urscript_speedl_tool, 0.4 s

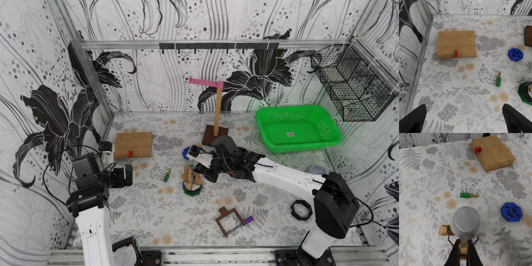R -10 746 427, -72 65 24, 31 -1 95, 10. L -292 678 387, 0 67 74, 100 0 0, 91. Camera 919, 0 78 63, 100 0 0

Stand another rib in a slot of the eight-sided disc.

speedl(in_tool([-0.008, -0.017, -0.002, -0.52, 0.00, 0.42]), a=5) # right
rq_move(255) # right
speedl(in_tool([0.000, 0.000, 0.000, 0.00, 0.00, 0.00]), a=5) # left
rq_move(2) # left
